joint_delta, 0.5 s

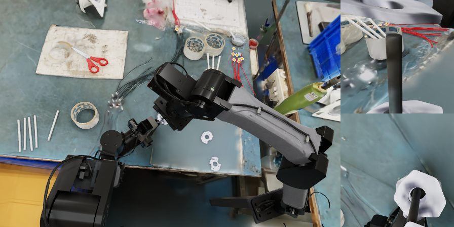R joints 46 124 129 -76 6 103, 346 34 176, 29 16 -95, -79 -51 -33, 41. L joints -21 119 36 80 45 11, 355 44 92, 39 -92 -5, -91 -37 -15, 7. Camera 128 152 744, 35 -22 -91, -26 -96 13

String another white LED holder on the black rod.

R503514522479519508495 L500500500500500500493
